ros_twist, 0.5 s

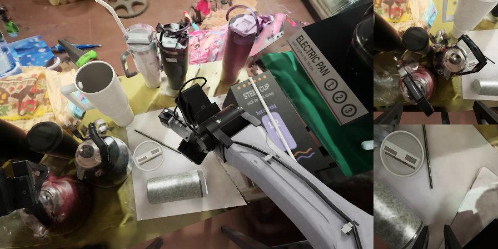R 340 -49 136, 20 21 -96, 73 -69 0, 21. L 279 279 323, 48 2 -88, 1 -100 -1, 92. Camera 179 -19 680, 38 -4 -92, -16 -99 -2

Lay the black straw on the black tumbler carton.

right_twist: {linear: {x: 0.006, y: 0.019, z: -0.049}, angular: {x: 0.01, y: 0.00, z: 0.10}}
right_gripper: {position: 0.021}
left_twist: {linear: {x: 0.000, y: 0.000, z: 0.000}, angular: {x: 0.00, y: 0.00, z: 0.00}}
left_gripper: {position: 0.092}
